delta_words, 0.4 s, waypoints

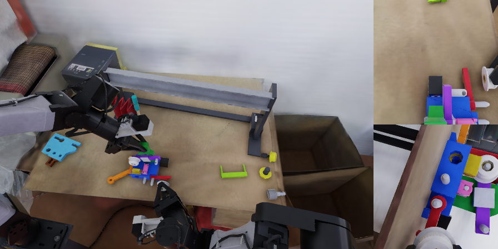R -66 646 234, -38 28 88, -31 -94 16, 29. L -123 565 328, 71 70 -8, -13 2 -99, 14. Camera 673, 0 81 58, 100 0 0

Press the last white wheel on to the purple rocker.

R left 23 up 41 away 21 tipaway 11 tipleft 5 close 13 L left 16 down 23 near 11 tipnear 3 ccw 1 tipleft 5 close 14
